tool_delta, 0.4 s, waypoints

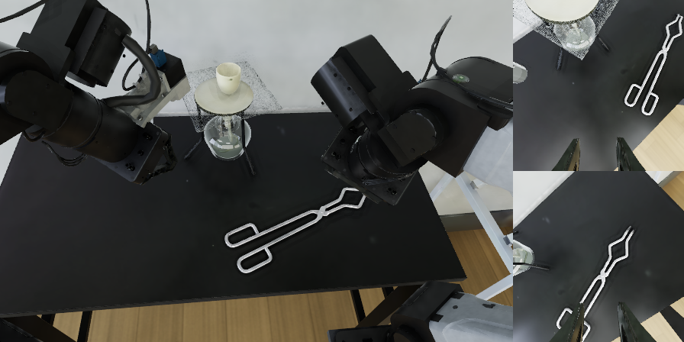R 162 399 310, 10 87 49, 84 19 -51, 32. L -109 383 308, 36 85 38, 81 -8 -58, 33. Camera 569, 4 80 60, 100 -5 0

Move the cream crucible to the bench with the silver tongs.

R421497597490509555487 L473575650469502542487
